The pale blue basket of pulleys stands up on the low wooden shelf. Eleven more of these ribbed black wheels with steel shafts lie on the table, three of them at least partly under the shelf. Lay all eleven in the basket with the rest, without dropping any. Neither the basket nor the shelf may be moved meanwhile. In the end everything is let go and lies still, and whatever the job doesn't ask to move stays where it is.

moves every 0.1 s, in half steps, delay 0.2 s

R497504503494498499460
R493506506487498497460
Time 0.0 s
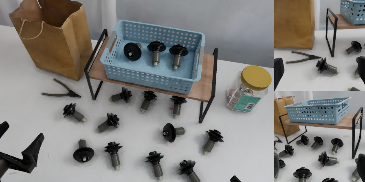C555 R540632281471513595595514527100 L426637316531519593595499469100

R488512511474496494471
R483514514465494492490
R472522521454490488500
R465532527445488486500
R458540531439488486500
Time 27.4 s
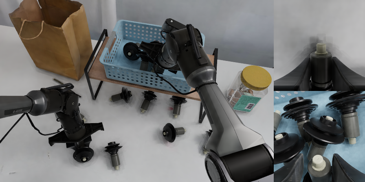C555 R518633370490585552590529469036 L455682319507598481595500532026

R503482493 L500486502500500500474
R505464485504500501500 L501458506
R505448476506502501500 L502428510502500500490
R508428457507504503500 L518390533512502491490
R511420444507506503500 L531366554521504485490
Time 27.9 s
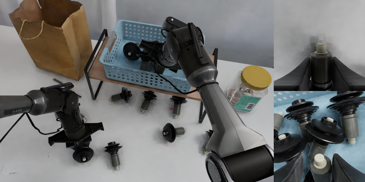C555 R518630369490584553590530469036 L455680319507598480595500532026

R518434413499512504500 L546352573531508476490
R520448393493516504500 L552346582539512472490
R515496381481524509500 L555342586544516469490
R507534381473532515500 L555340586546518469490
R506578396465540517500 L555338586548520470490
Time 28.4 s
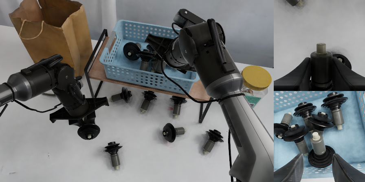C555 R521615356490582556587535464036 L464656332519598497595483525026

R507602408461544516500 L555336586553522471490
R511616423462548513500 L556338589558528476490
R513620435464550513500 L556338598563534479490
R514620447468552514500 L555366600568548494490
R515618457474554512500 L550394599570556508490
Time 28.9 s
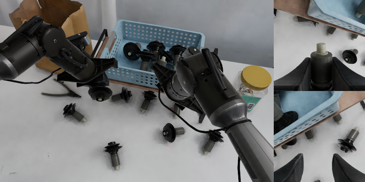C555 R523631336495593537568531434036 L477626349538590523592461498026

R513610470479552513500 L541432585565560524490
R513606478480550513500 L530454575561560533490
R513592487483542514500 L521468555551552533490
R512578489487536513500 L516474539544546531490
R508558492490526511500 L508476525532534523490
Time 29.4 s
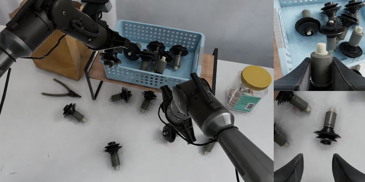C555 R525652329497597524538523411036 L486613367543581540584480449026

R507544494492520508500 L504478518525524517490
R505530495493512504500 L501476512516512508490
R504520493494508501500 L497474507511506504490
R504516491494504499500 L497474505508502500490
R504514491 L497474503508500498490
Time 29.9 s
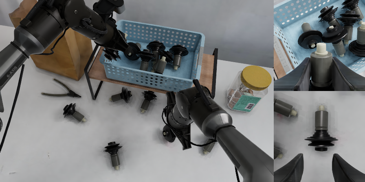C555 R526660329494598521523521405036 L488614371541581543572500431026

R502514491 L497474505508498498490
R504514491 L497474505508498498490
R503512493 L499476502507500496490
R503508493 L498482500
R501504496 L498484500
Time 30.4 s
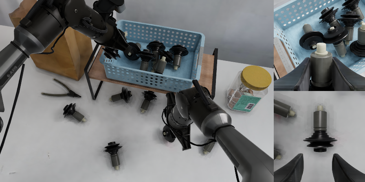C555 R527661329495598520523520405036 L488613371540580544572502431026

R501502496 L498488500
L500492502
L500496502
hold
hold
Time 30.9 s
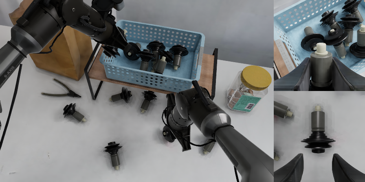C555 R527662328495598519522519404036 L488611371541579545572503431026

hold
hold
hold
R499508502499498496540 L503514505497498503490
R497516505496496493540 L509526510
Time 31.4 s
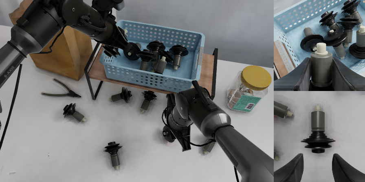C555 R527662328495598519522519404036 L488610371541579545572502430026

R496534509493494489537 L519556518491498506490
R495544515493492487518 L525586529488498509490
R494556518496494491507 L528612530482498512490
R496562519501496494500 L529622528481498515490
R498556519503496497500 L521608520481500515490
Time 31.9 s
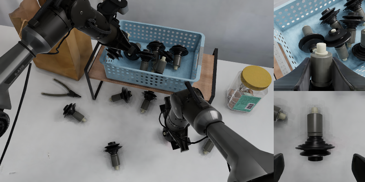C555 R527669328499599513524513404087 L490618374539582542572501431026

R498548519506496499500 L513590511483500514490
R497530513506496499500 L505556503488500511490
R496514511503496497500 L501530498494500508490
R498502509 L499514496495500505490
R498498509 L499510496
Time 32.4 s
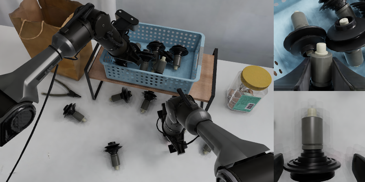C555 R527679330501599512525511404087 L494635378533588534572499431026

R498496509 L499512494
R496496509 L499514494497498505490
R498496509 L499514494
R497496507 L499512496
R497496505 L498510499
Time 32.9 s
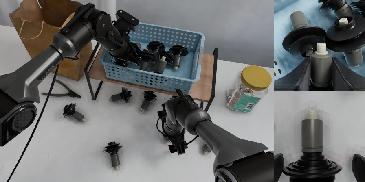C555 R527679330501599512526511404087 L494635377533588534572500431026

R499498502 L498508499
L498504499
hold
hold
hold
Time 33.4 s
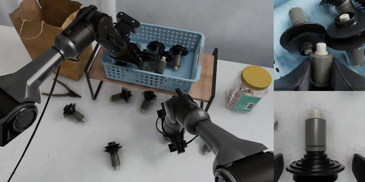C555 R527679331502599513526512404087 L493637377531589533572500431026

R500500500500500500460 L500496500500500500514
R500498500500500500460 L500496500500500500512
R500498500500500500460 L500492500501500498510
R500496498500500500460 L498490499
R500494498500500500460 L494466493505500495500
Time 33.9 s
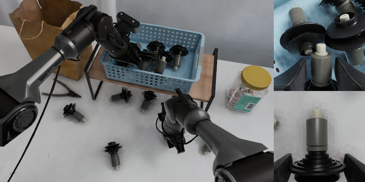C555 R527679331501599513526512404065 L494637377532589533573500431037

R500490498500500500460 L489444490510500491500
R499466496 L479416470512494489500
R497440495 L469396454511490485500
R481406482500498502490 L445412423504486491500
R466384471501494504490 L428436396500486498500
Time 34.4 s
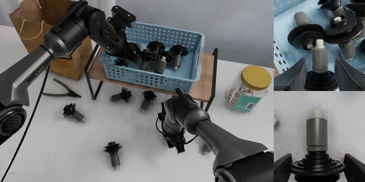C555 R527678331502599513526512404065 L491627374534586537574500432037

R445370458505486505490 L416506390494498520500
R430364447506482507490 L414564397491510539500
R426358466516470508490 L416614423487528559500
R429350488527462508490 L416638442488542569500
R439348521538450505490 L423638461486556571500
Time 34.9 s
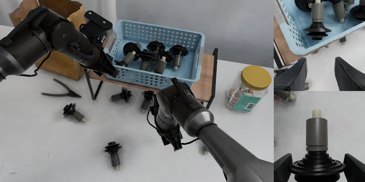C555 R518656325499599516534516407065 L476622354526589537575506434037

R447348545546444501490 L428630472488564571500
R457356568550438494490 L440612481487572567500
R464362581553434489490 L447606486484574563500
R470384598553430481490 L457592492481578558500
R473408611552430475490 L462582495480580556500
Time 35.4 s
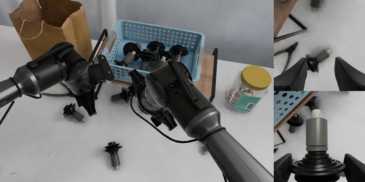C555 R505628332486591539563538432065 L461647346494597525536526410037

R480440616545432475490 L468570495479580550500
R484458613539434474490 L472562496478580546500
R484472590530440480490 L479552497479568540500
R486480571525448486490 L483542498481558533500
R488482546519460491490 L487532497485542524500
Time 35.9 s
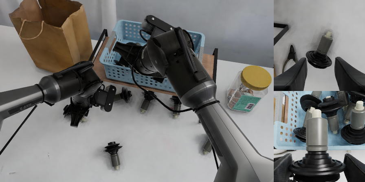C555 R500615354477580555590539481065 L454660345473594522477516404037

R493482530514470497490 L489526496488532519500
R495480515510484500490 L493520496491520513500
R497480507507492503490 L495518495494512508500
R499480502505496503490 L495516495495506505500
R499480502505498503490 L495514495495504505500
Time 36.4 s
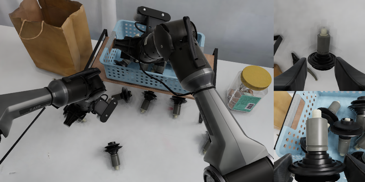C555 R498616362469578555594534505065 L452664345468592523453506412037

R500480502 L495512495495502505500
R500480502 L495512495495502505500
R500484502 L495510497497502505500
R500488500 L495506497
R500492500 L495504497
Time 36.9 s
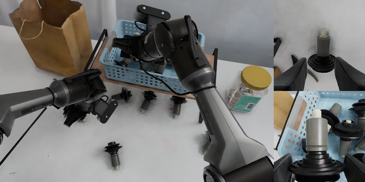C555 R498615362468577555594534506065 L452665345467592522452504412037

R500494500 L498502499
R500496500
hold
hold
hold
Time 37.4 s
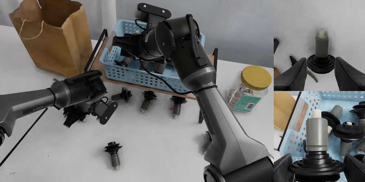C555 R498614363467576556593535507065 L452666345466592522451503413037

R502502500501502494490 L497506503498500500519
R502502500504504489490 L493516504498500500519
R502514508506508480490 L486532510498500500509
R503528520508512471490 L480546513498500500500
R497554530502508475490 L476560518
R496582536495506481490 L474566521
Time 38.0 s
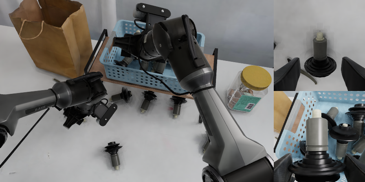C555 R499614363473577558596529506065 L451669345465591521450501413055

R496588526491502488490 L478560520
R500580516490502492490 L482550519
R498546511495502495490 L489530513
R500522508 L494514510
R501510506 L497504507
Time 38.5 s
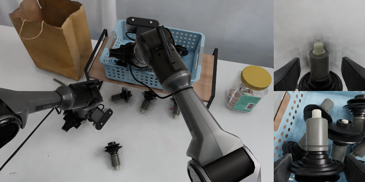C555 R498627367482582555598519504065 L446681347464591520449499414055

R501504506 L499502504
R501504506 L499502504
R501504506 L499502504
R501504504 L499500504
R499502504
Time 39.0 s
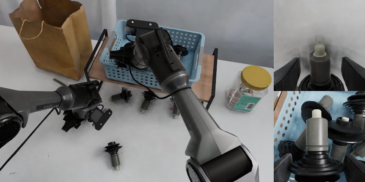C555 R498629367483582555598518503065 L446682348465591521450500414055

R497502503
R498504500
hold
hold
hold
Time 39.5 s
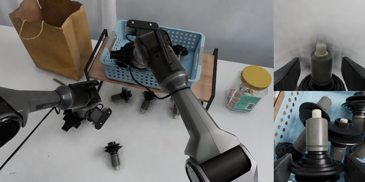C555 R498630368484582555598518502065 L446682348465592521450501413055

hold
R500498498500500500514 L500498500500500500460
R500498498500500500512 L500498500500500500460
R501494498500500500510 L500498500500500500460
R503494495 L500496500500500500474
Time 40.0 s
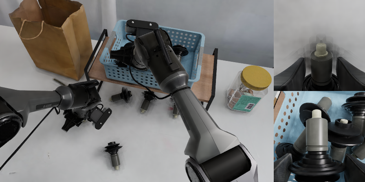C555 R498630368484582556598518502070 L445682348465592521450501413034

R507474488500500502500 L502492500500500500474
R511454479 L502488500500500500474
R523426458502506508500 L505458497
R535410440501512512500 L507430494500502500490
R559422412492522518500 L517384486496516493490
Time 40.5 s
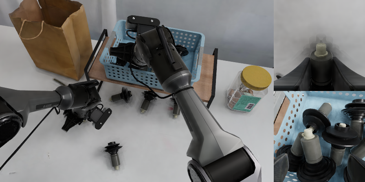C555 R499624367483580558598519503075 L445682348465592520450501413026

R577446391483530523500 L525354477492530485490
R593518389467536516500 L538334485498544476490
R601572396459538508500 L546326493505552468490
R601616408452536499500 L553326516517546461490
R601634414451534493500 L555328534526538455490
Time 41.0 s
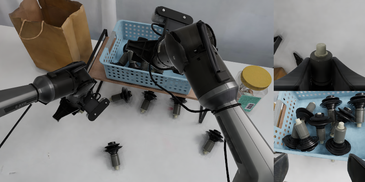C555 R512610350484580558594530485075 L450658346477595523438504422026

R602632420452532489500 L564334553529526450490
R603630422456530486500 L573338563530520446490
R607626421459528485500 L590352575525510434490
R607626421463528484500 L603366587519506424490
R601620431470524487500 L607398588501498418490
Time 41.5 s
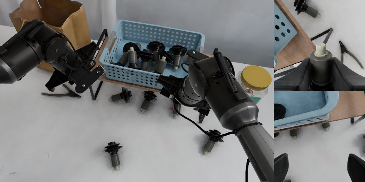C555 R532634334499594534589516458075 L462627356513591539430536439026

R596616436477520489500 L608424581486494415490
R580598448486512493500 L589448561477492427490
R567584455492508494500 L570458545475494436490
R548560468497504497500 L548464528481496453490
R535544475 L534466514483498465490
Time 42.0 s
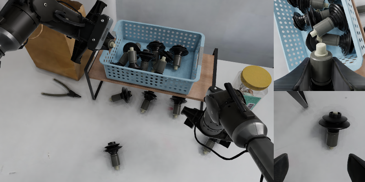C555 R551657321510598517583501444075 L481613372554576536459561433026

R523526482 L522470505493498479490
R513516487 L514472499497500486490
R507510488 L509474496500500492490
R505508488494500499500 L508476498503500493490
R505508486494500499500 L508476498503500493490
